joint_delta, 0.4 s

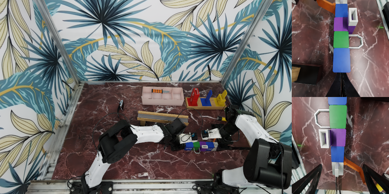R joints -15 81 54 -64 -7 -105, 215 -338 77, -3 13 -99, 100 1 -2, 92. L joints -61 122 81 -15 16 25, 209 -167 36, 0 -61 -79, -100 2 -1, 3. Camera -116 55 865, 63 -1 -77, -1 -100 1

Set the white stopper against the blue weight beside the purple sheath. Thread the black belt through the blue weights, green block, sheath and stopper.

R523515521521542536501 L502498499494509504497
